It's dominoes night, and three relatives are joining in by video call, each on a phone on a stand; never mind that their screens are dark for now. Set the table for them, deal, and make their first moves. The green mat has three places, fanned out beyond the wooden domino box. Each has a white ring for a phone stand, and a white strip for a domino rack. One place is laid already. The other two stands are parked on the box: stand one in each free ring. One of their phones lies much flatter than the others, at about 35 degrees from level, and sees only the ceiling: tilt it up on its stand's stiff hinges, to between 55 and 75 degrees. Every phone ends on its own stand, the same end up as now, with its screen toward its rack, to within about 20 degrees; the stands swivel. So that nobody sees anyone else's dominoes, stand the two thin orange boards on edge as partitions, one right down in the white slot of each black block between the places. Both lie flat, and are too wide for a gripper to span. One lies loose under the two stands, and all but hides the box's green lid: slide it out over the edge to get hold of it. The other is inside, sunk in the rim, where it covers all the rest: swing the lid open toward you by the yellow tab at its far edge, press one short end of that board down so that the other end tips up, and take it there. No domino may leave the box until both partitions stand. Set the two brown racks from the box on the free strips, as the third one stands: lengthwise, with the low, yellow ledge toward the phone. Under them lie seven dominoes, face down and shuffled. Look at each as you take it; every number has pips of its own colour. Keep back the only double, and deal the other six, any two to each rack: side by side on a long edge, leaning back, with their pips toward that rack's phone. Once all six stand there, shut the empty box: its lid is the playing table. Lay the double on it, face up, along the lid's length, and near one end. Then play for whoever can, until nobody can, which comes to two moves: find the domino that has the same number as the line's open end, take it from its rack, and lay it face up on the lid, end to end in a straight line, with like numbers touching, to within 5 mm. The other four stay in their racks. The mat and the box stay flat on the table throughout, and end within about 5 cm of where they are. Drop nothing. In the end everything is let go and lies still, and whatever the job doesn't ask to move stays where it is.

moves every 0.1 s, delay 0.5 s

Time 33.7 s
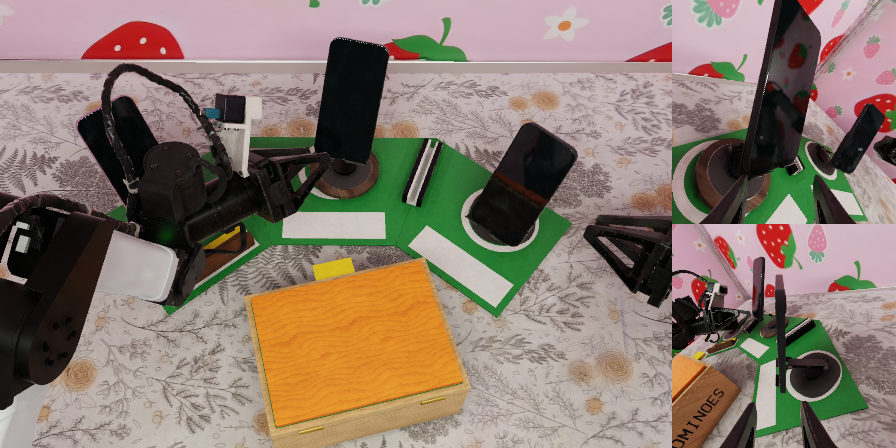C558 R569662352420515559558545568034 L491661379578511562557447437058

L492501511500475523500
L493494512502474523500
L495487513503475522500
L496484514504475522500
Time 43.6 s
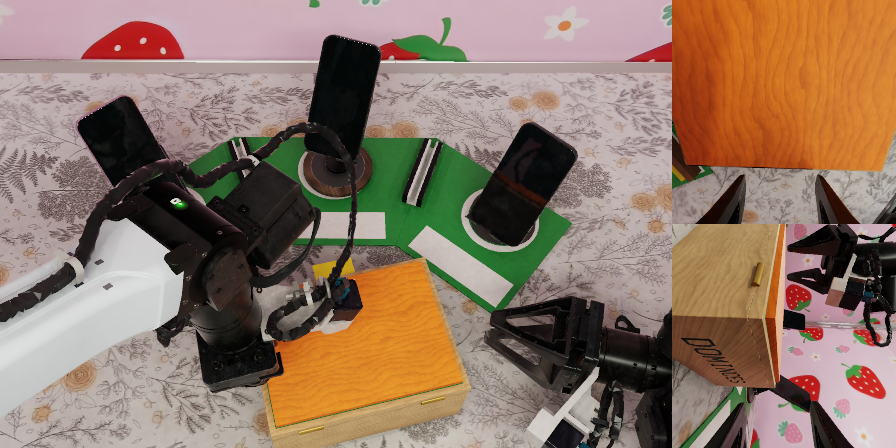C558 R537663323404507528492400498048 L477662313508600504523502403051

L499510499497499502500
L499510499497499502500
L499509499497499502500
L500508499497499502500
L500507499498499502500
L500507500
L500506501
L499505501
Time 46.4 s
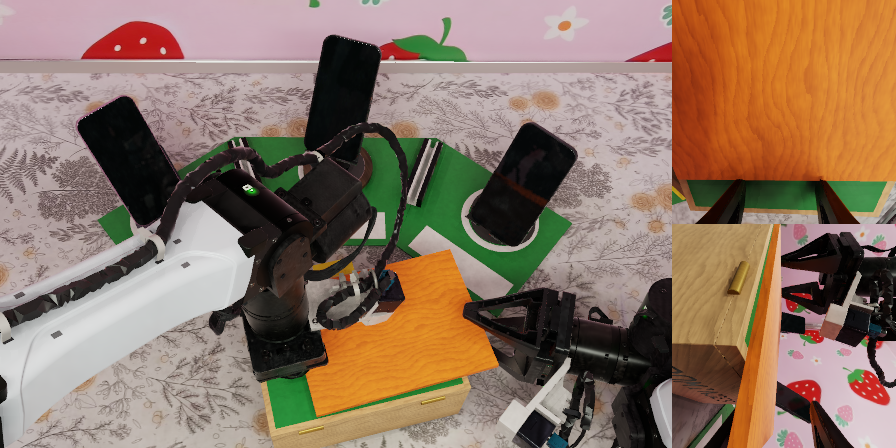C558 R531663325404508528492400500048 L487665316504600502525500403051

L510501500
L507501499
L505501498
L505501498
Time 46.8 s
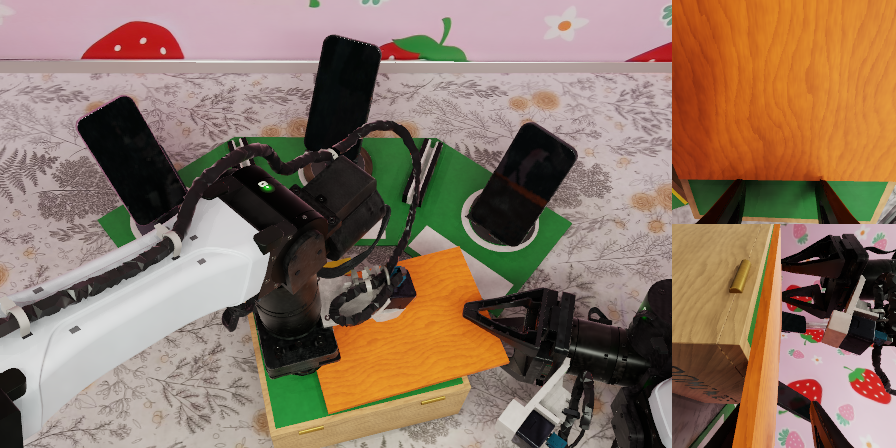C558 R531663325404507528492400499048 L490665317505600502525501403051

L504501498
L504501498
L504501498
L503501499
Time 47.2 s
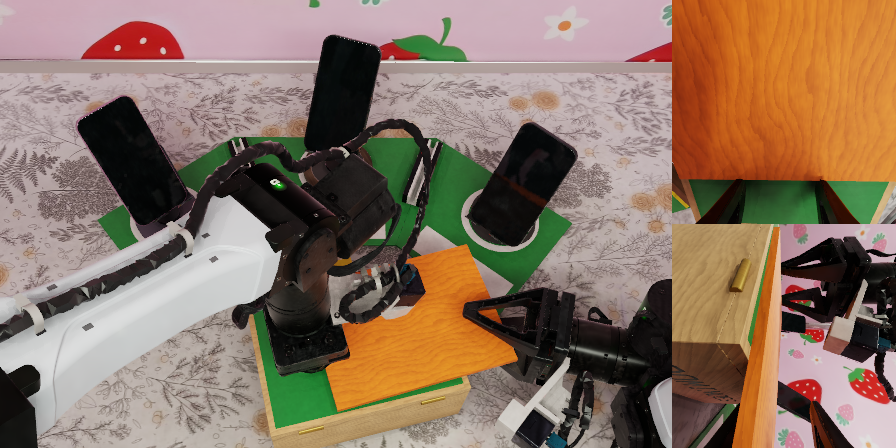C558 R531663325404507528492400499048 L491665317505600502525501403051

L502501499
hold
hold
hold
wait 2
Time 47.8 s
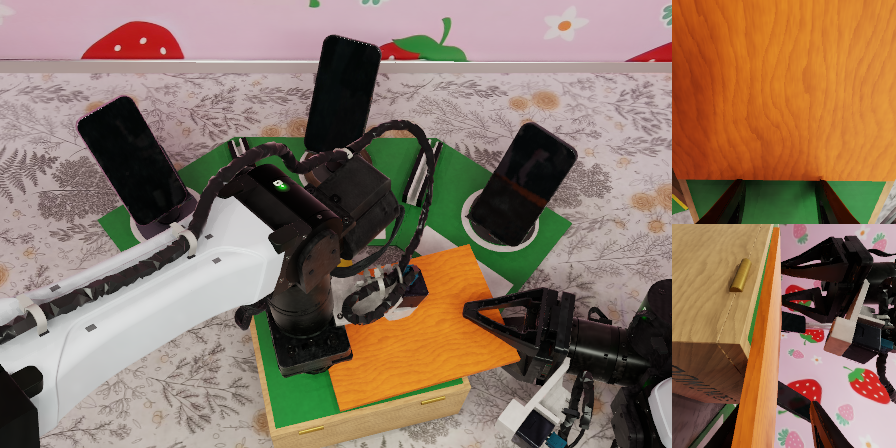C558 R531663325404507528492400499048 L492665317505600502525501403051

R503499501500499500476 L497493498
R506498503500498499476 L492485497
R508497505500497499488 L482475495501498498500
R509496505500496500500 L474464495503496496500
R506494502501496500476 L463458492506491493500
R502494498501497500476 L453458491508486491500
R500494496501498500492 L461471493506488493500
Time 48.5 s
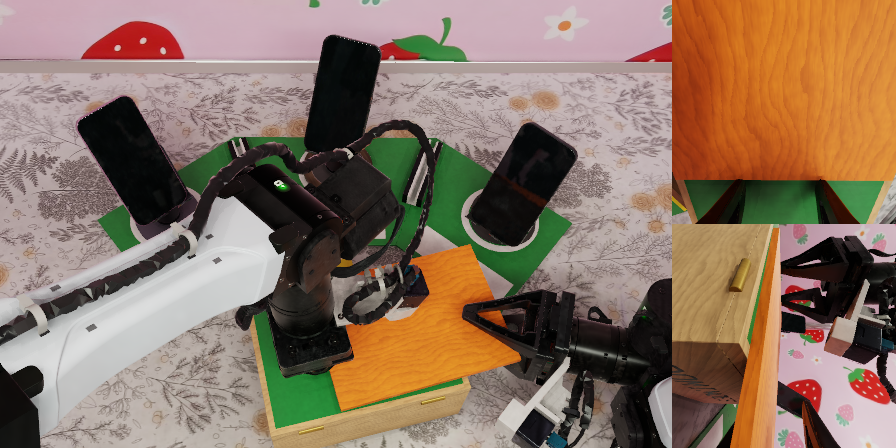C558 R532663326404508527492400500025 L492665316506600501525499403051

R500496496501498500495 L465477495507486492500
R500496496501498500495 L467481497508484490500
R500496496501498500495 L459480494509481488500
R500496496 L458473496511479486500
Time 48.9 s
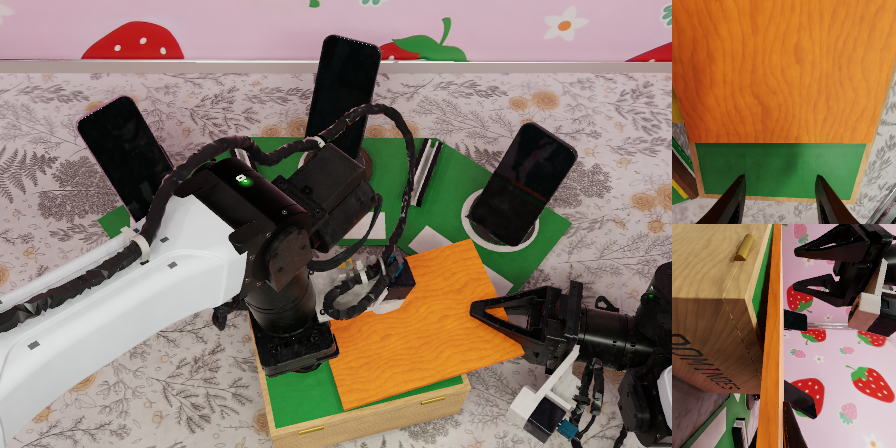C558 R533663328404508525492400500006 L483655313514599505532501405051

R500497497 L459470498513479485500
R500497499 L460473497512480485500
R501497500 L472483498508485490500
R501498500 L475485498507487492500
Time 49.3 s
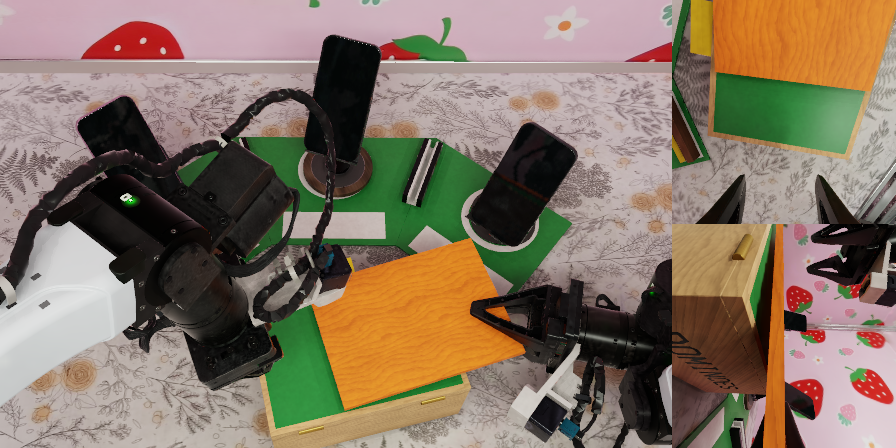C558 R533663327403508525492400500006 L474652311520597511544501410051

L477487499506489492500
L473488496506488492500
L476487497507490494500
L482488497506492495500
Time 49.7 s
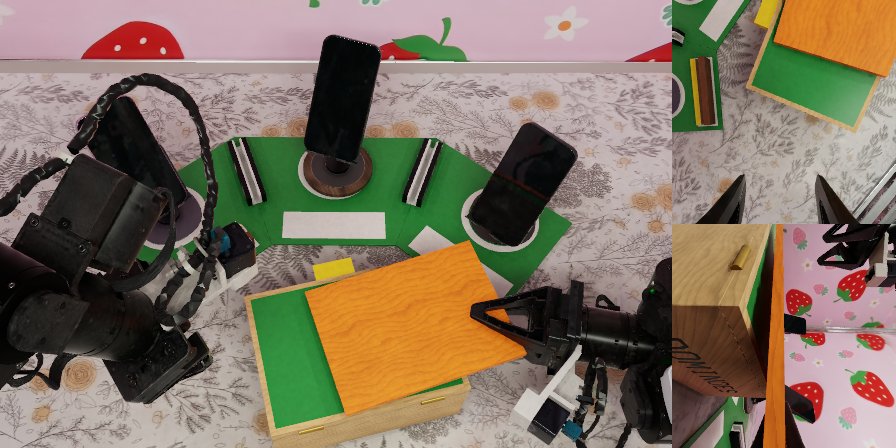C558 R533662327403508523492400500006 L462643309531591527561503421051

L484491498505493496500
L484494498504493497500
L485494497504494497500
L487493497504495497500
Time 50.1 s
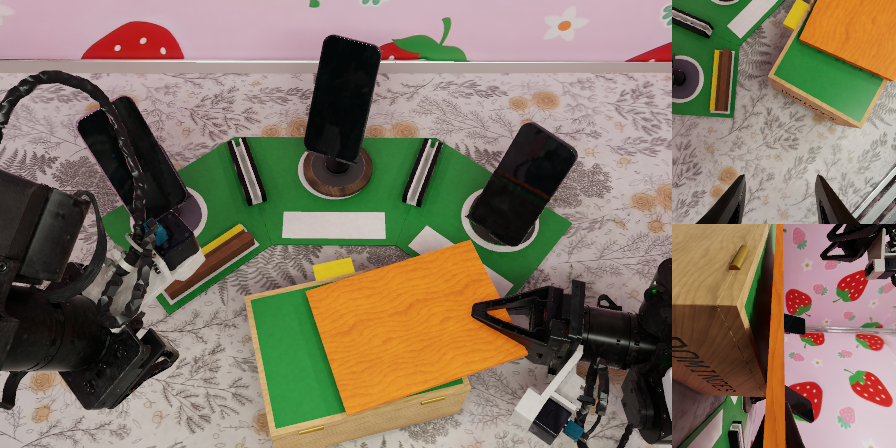C558 R534662326403508523492400500006 L456640308534588534569501428051

L487494497504495498500
L487495496504495498500
L488496496503495499500
L490497497503496499500
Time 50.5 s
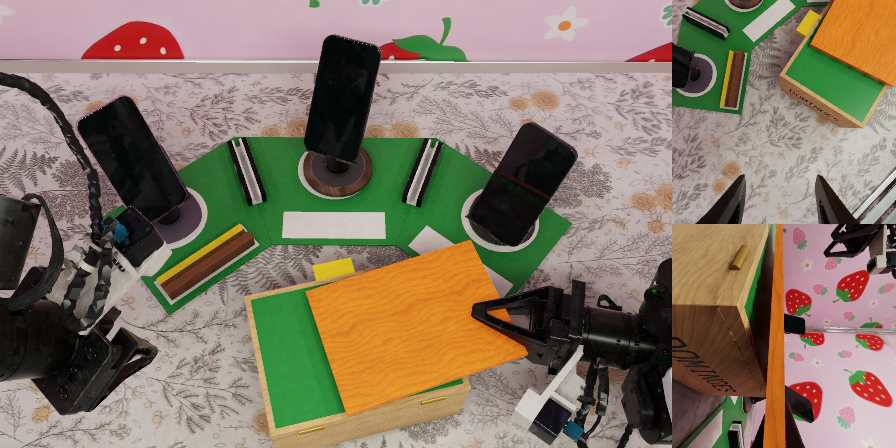C558 R534662326403508523492400500006 L453638308536585538573500431051

L492498498502497500500
L493499497
L493499497502498501500
L493499497502498501500
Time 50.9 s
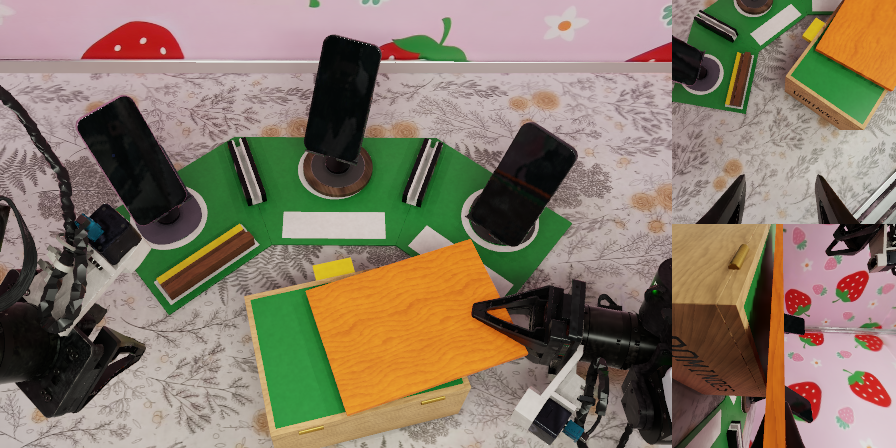C558 R534662326403508523492400499006 L450637308538583541575498434051

L493499497502498501500
L495499498
L496500499
L497502500
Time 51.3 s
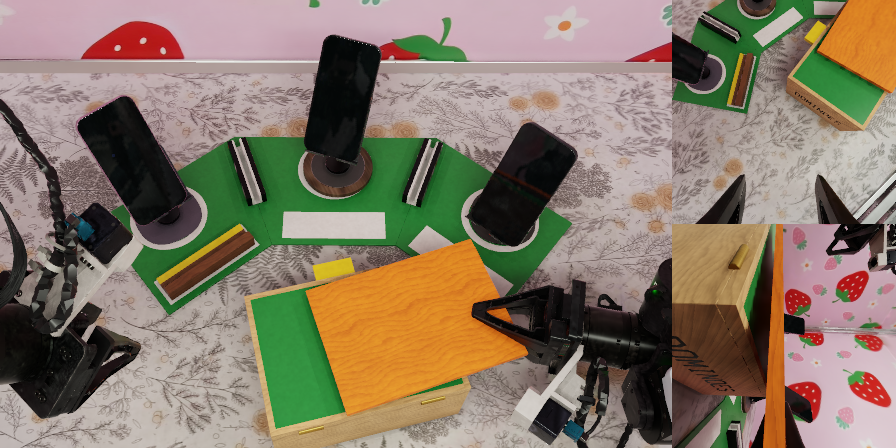C558 R534662326403508523492400499006 L450636308538583541575498434051

L498502500
hold
hold
hold
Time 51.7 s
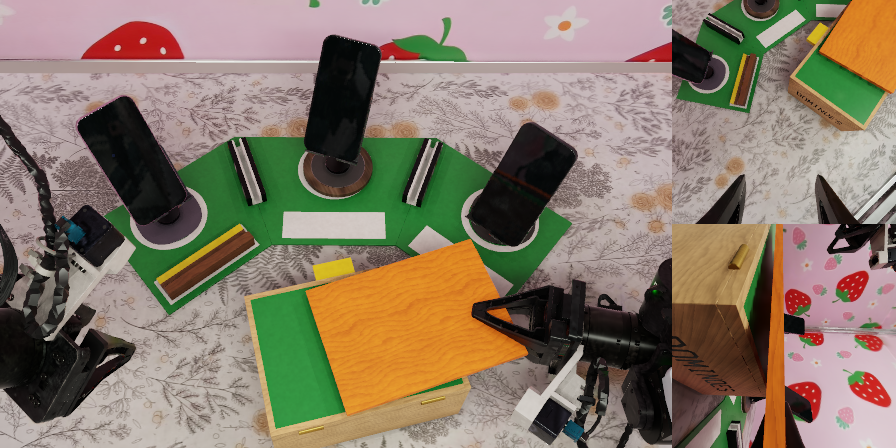C558 R534662326403508523492400499006 L449636307538582543577499436051

hold
hold
hold
R500491500
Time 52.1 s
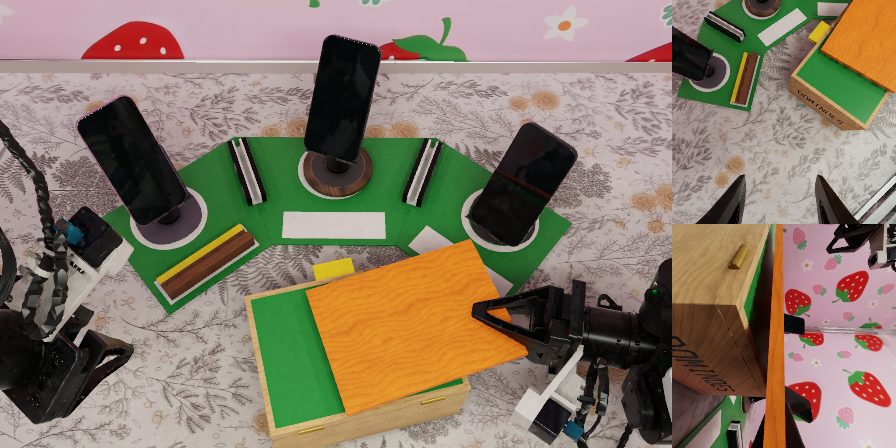C558 R534662326403508523492400499006 L449636307537582543577499436051

R500482500
R499473501
R499470501498501500495
R492470508490505502495
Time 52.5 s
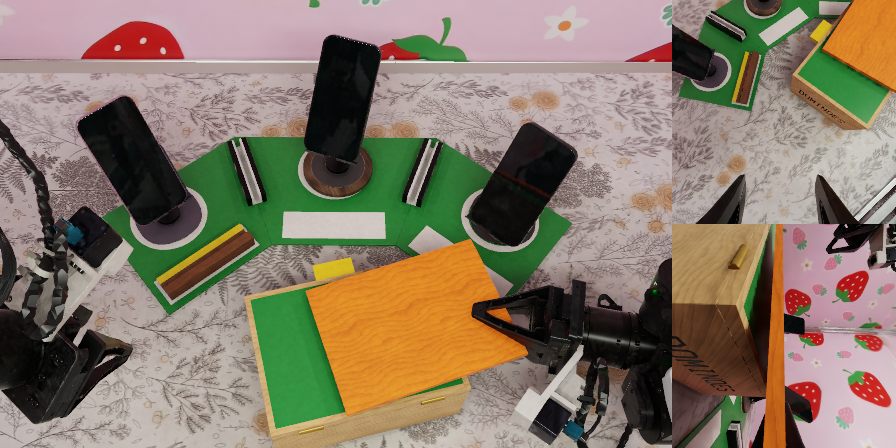C558 R534662326403508523492400499006 L448636307536582543577500436051

R485470517483509504495
R478474525478513506495
R475476530475516507495
R476480533474518508495
